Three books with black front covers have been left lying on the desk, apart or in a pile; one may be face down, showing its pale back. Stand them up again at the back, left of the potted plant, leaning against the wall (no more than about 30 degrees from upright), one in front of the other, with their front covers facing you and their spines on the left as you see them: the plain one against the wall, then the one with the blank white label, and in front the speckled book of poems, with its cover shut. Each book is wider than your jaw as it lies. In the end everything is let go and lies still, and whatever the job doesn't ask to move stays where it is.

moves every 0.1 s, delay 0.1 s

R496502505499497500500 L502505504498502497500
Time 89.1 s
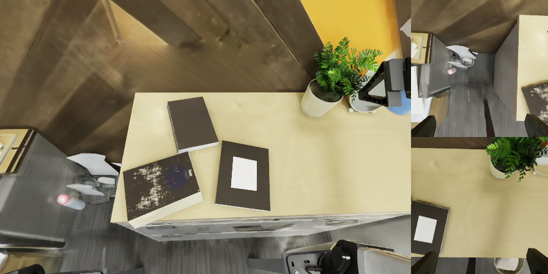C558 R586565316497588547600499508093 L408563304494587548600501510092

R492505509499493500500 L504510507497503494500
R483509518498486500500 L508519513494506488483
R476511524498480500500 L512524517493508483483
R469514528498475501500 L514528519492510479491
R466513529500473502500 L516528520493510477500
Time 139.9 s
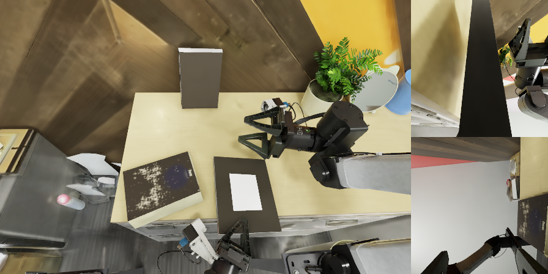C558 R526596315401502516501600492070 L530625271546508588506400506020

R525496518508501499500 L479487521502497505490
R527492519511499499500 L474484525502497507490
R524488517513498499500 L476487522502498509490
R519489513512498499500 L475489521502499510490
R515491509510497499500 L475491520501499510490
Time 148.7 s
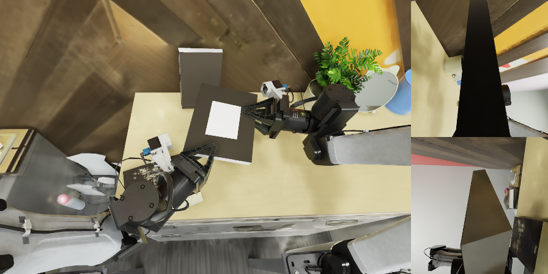C558 R526595327401501517502600505020 L511596305564494576500400492037

R504498501 L500503499
R504498501 L500503499
R504498500 L500503499497500499500
R503498500 L500503500497500499500
R503499500 L500501500498500498500
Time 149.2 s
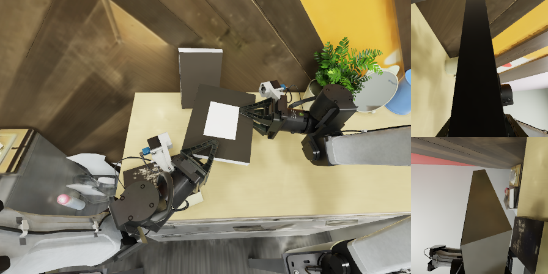C558 R525595327401501517502600505020 L511596305565495576502400492049

R502499500 L493500491
L485501482
L476502474
L471501471
L477501479500498499500
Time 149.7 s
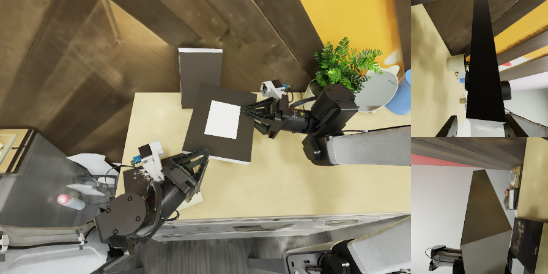C558 R526595328402501517502600506020 L506597299565495576501400493049

L475500499500492500500
L471499516500486501500
L470499521501485502500
R499500504503500499490 L468499528500482503500
R498500509505500499490 L467500532500482503500
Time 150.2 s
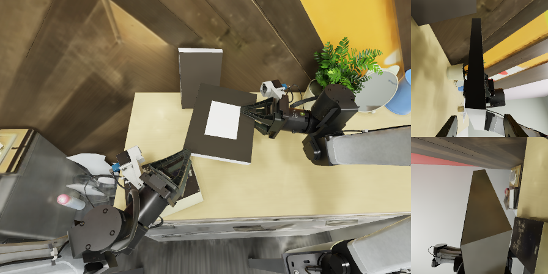C558 R526595327401501517502600506020 L496596299556494582500400493049

R497500512507500498490 L469497532501482503500
R495500518511499498490 L470492533502483502500
R494502522514499497490 L472487534502483501500
R493504524516499497490 L472482536503483500500
R493504522518498497490 L475477536503484499500
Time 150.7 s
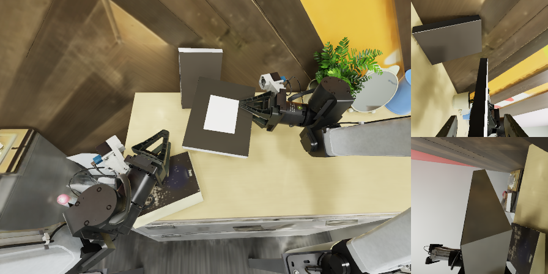C558 R525594333401501516504599515020 L484595311536496593503400495049

R493504520519498497490 L477475537503486498500
R493504519520497496490 L478471536504487496500
R493503517520497497490 L483466534505491495500
R493503515522496497490 L488463532505495494500
R493503513521496497490 L492459530506497493500
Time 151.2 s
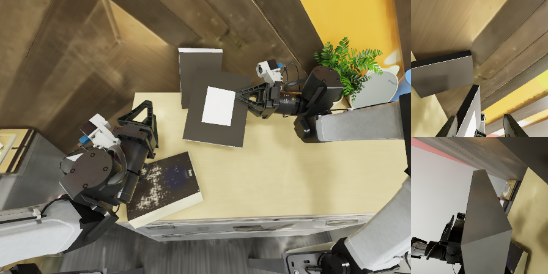C558 R524595341401501515507593535020 L474587325519494598502400493049

R493503511522496498490 L497458531506501494500
R493503510523496498490 L501460532505503497500
R494504508520496498490 L502466528505504499500
R493504507522495498490 L503472524505505500500
R493504508525494499490 L502480523503504502500
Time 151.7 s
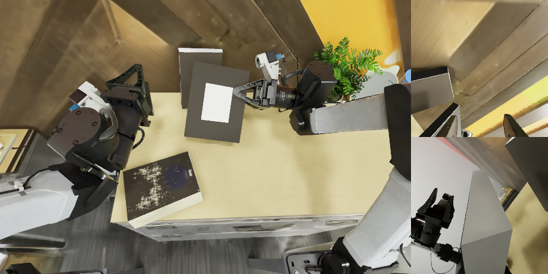C558 R523596345401501511507582557020 L471574337516487598497401487049

R492505510527494499490 L503489518501503503500
R492506510527494499490 L505495512501503502500
R491506512528494499490 L505501508500503502500
R490506515529494499490 L504502508500502503500
R487507521530495499490 L503502508
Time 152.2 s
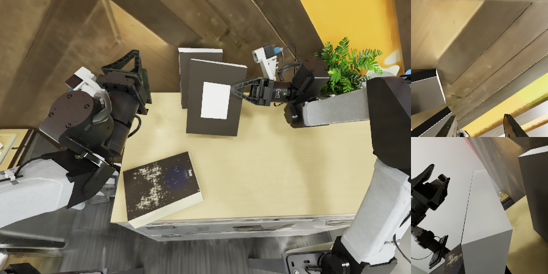C558 R522597350400499504503560580020 L471569340518485597497401486049

R486508523528495499490 L503502508
R487508517522496500490 L503501506
R487507514519497500490 L502500503
R487507512515497500490 L501499502
R487506513514497500490
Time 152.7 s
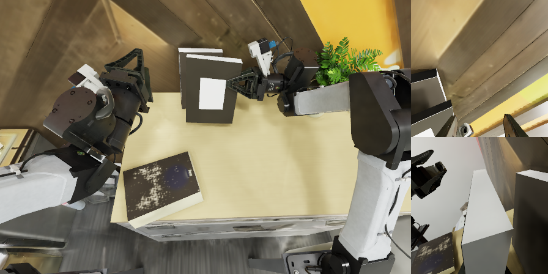C558 R519598357400499499499536593020 L472570342519486597498401486049

R488506511512498500490
R489507509510498500490
R490506506507499500490
R490505506506499500490
R489506507506499499490
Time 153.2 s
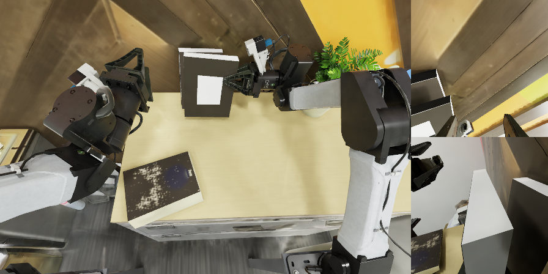C558 R518599361400500498498526597020 L472570342519485597499401485049

R489506509507498499490
R489505507509498500490
R491504504508499501490
R492504501505499500490
R492505500
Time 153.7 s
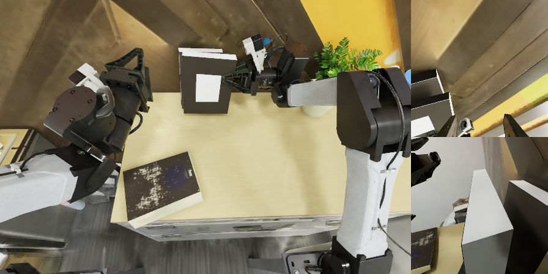C558 R517600364400500497497520598020 L472570342519485597499401485049

R492504500
R492501500503499500490
R493502500
R496503501
R499503502
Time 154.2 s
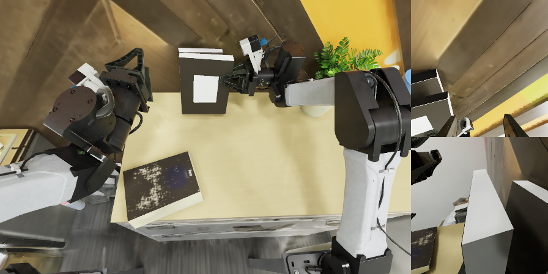C558 R515600363400500496496518598020 L472570342519486597499401485049

R501502503
R501500502
hold
hold
R501502503 L499504502498500502500
R502504505500500502490 L498507504497499505500
